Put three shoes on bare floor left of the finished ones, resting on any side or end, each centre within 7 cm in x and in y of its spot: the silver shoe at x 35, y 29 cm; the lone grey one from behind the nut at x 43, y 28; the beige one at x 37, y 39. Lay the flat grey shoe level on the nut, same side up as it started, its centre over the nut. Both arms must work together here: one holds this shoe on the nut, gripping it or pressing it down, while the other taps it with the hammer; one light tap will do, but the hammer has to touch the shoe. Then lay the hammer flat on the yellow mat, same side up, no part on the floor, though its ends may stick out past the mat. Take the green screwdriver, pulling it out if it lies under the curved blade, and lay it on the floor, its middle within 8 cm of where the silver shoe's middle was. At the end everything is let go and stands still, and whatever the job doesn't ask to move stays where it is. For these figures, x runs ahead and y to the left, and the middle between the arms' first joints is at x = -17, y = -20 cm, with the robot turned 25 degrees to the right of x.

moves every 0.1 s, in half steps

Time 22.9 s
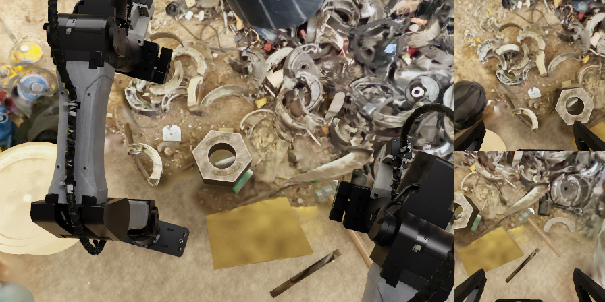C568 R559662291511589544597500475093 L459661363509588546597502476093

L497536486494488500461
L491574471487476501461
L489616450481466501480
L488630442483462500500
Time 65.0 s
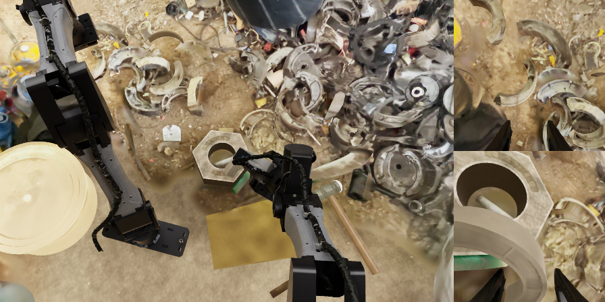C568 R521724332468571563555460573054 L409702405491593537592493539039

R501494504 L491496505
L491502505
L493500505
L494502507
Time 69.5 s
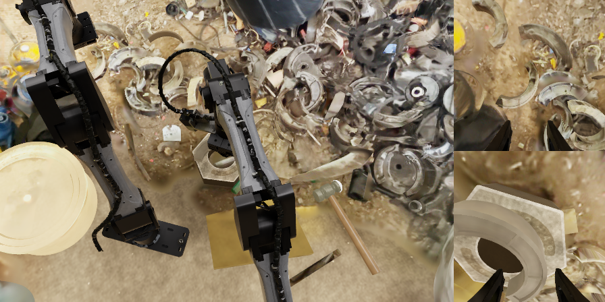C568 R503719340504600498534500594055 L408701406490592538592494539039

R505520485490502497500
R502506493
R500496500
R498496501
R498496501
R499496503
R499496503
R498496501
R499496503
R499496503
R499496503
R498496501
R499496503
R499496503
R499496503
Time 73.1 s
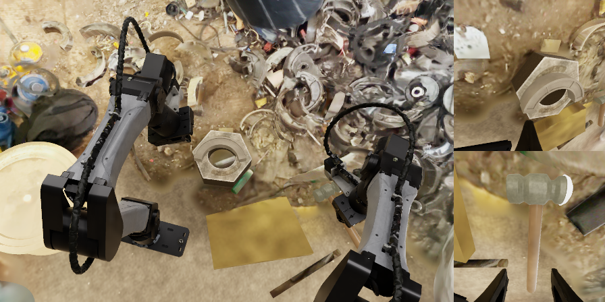C568 R571716296500600495589502546047 L479709340535594502593465507000

R524500489507508497500 L532496473492500486500
R501496502507498497500 L516488492498498490500
R495496504506496498500 L512488493500498494500
R494496502506496498500 L510490492
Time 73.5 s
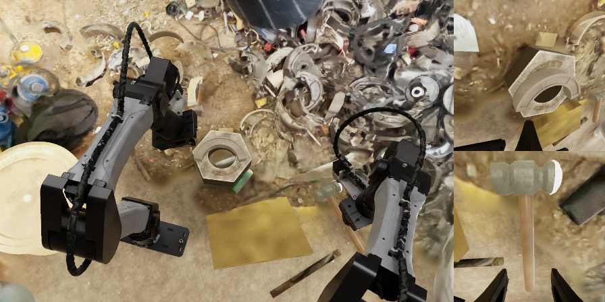C568 R573717296500600497590501544047 L481710339538593501592462509000

R496496501504496499500 L509490490
R496496501 L505492492
L504494494
L502498495
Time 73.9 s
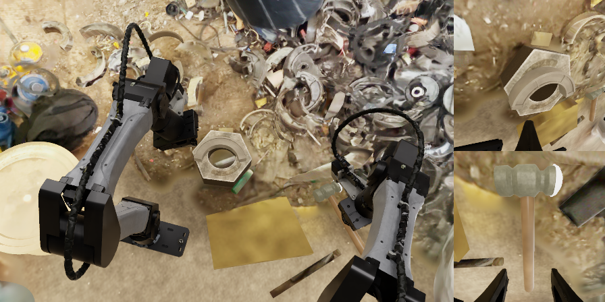C568 R572716296501600498589500545047 L482708339540592502591460509000

hold
hold
hold
hold
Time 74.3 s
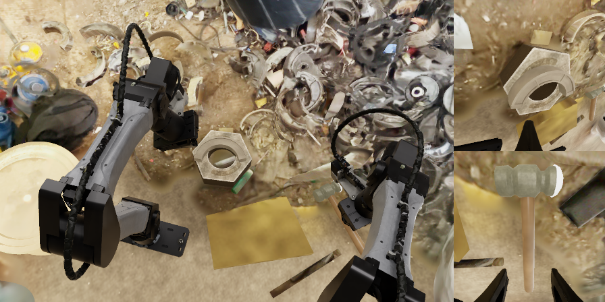C568 R572716296501600498589500545047 L482708339540592501591460509000

hold
hold
hold
R504528505504502499500 L506520510504504499500
R508558510507502497500 L514540520506508498500
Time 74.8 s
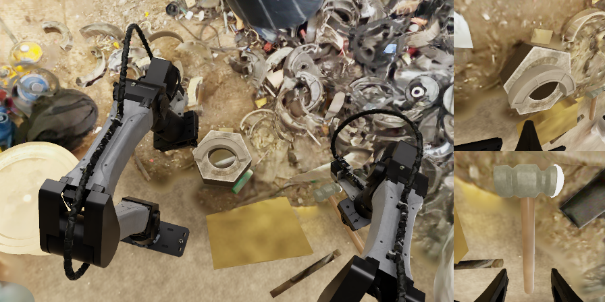C568 R572718296501600499589500545047 L482709338540592501591460509000

R507576508506502498500 L518556519504510499500
R508578510 L520560518504510499500
R507568508502502499500 L518546514506508498500
R505566502 L516534513506504498500
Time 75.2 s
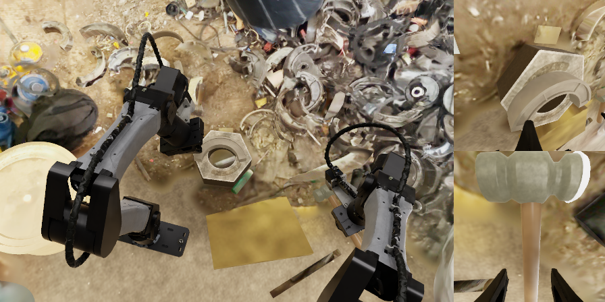C568 R571728295501600500589499545047 L485717338540592498592461506000

R504546500 L513526512
R505530502 L510526509
R506520504 L508522505
R504518500 L507522506
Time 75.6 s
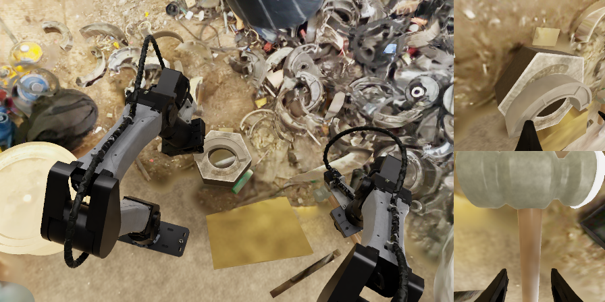C568 R572730295502600501589497545047 L485718339540592499592460505000

R504518499494502502500 L507522506
R501518497494502502500 L507522506
R501516497494502502500 L507522506
R502506499 L507522506
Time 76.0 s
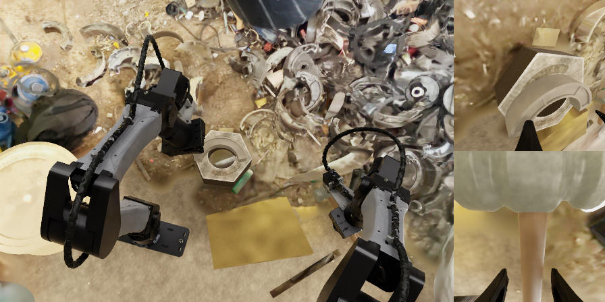C568 R571733295501600499589500545047 L485718339540592499592460505000

R505500502 L507522506
R503498503 L507522506
R503498503 L507522506
R503498503 L507522506
R503498503 L507522506
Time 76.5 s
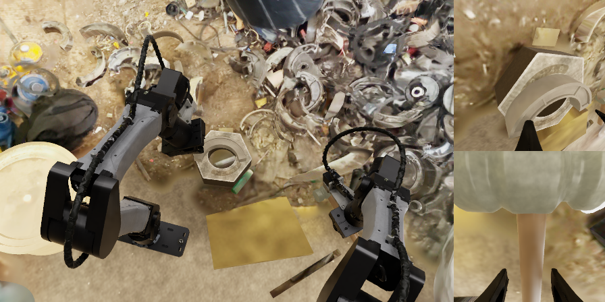C568 R571733295501600499589500545047 L485718339540592499592460505000

L507522506
L507522506
L507522506
L507522506
R501500497500500500460 L507522506
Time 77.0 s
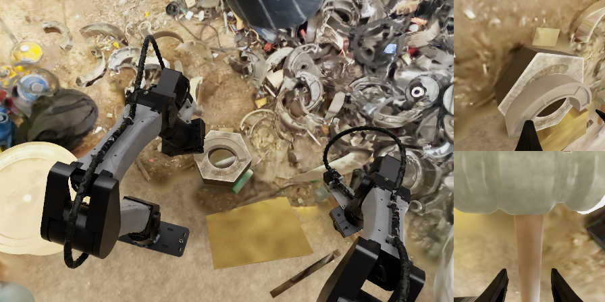C568 R572733295501600499589500545037 L485718339540592499592460505000

R501500497500500500460 L507522506
R499500498500500500474 L507522506
R497500499500500500482 L507522506
R497500499498500501482 L507522506
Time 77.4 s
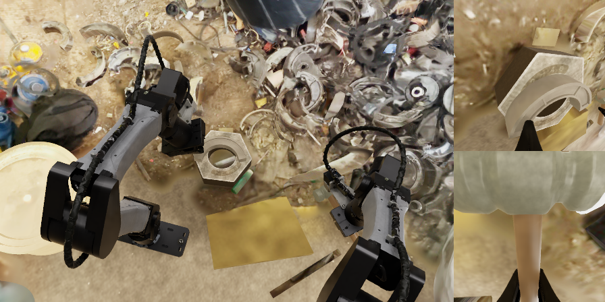C568 R572733295501600499589499545019 L485718339540592499592460505000

R499500498498500501482 L507522506
R497470503505500502490 L507522506
R496440506510500503490 L507522506
R494406511526490501490 L507522506
R495376521544478496490 L507522506
R481354550566464487490 L507522506
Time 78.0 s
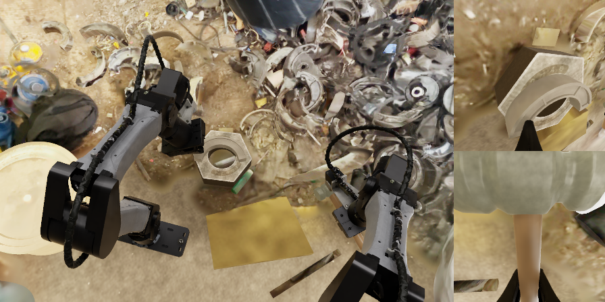C568 R572724296501600507588495548019 L485718339540592499592460505000

R464354572579452482490 L507522506
R438374595581444477490 L507522506
R423386618586440473490 L507522506
R422384635590442465490 L507522506
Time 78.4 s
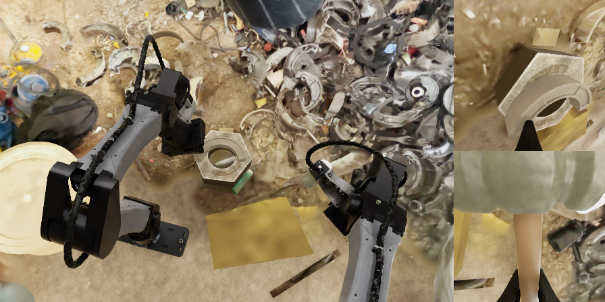C568 R562710304505593537572472563019 L485718339540592499592460505000

R424374643596446461490 L507522506
R430356645600454455490 L507522506
R430342647606458453490 L507522506
R434328641611466449490 L507522506
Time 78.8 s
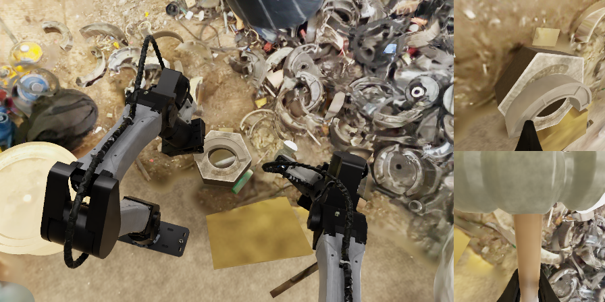C568 R549703319504576564548442566019 L485718339540592499592460505000

R440318633615472447490 L507522506
R445316620616478445490 L507522506
R449310607620482443490 L507522506
R452328598611486449490 L507522506
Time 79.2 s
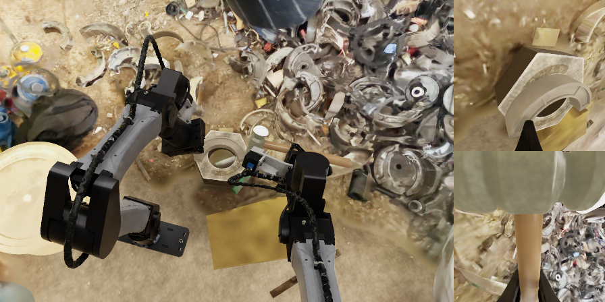C568 R538696333505550586522415548019 L485718339540592499592460505000

R455350588600492455490 L507522506
R459380576581496471490 L507522506
R463396566567500485490 L507522506
R480410548560502494490 L507522506
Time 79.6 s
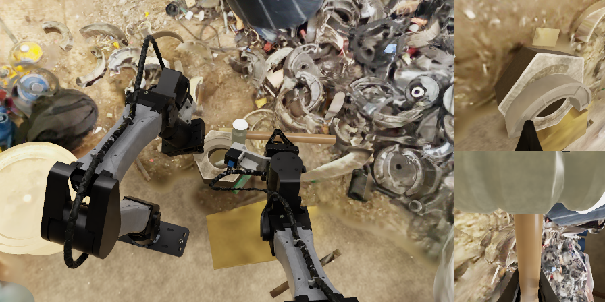C568 R530699342505537593506407536019 L485718339540592499592460505000

R493424537559502498490 L507522506
R500440528556502500490 L507522506
R503452525554502501490 L507522506
R502468523546502502490 L507522506
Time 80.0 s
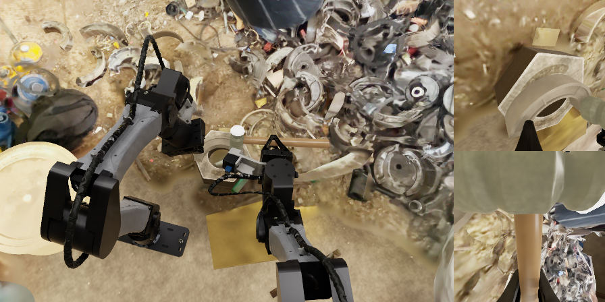C568 R529709343505534594505406534019 L485718339540592499592460505000

R500476523542502503490 L507522506
R502424516532502500490 L507522506
R502382506521502498490 L507522506
R500344500514500497490 L507522506
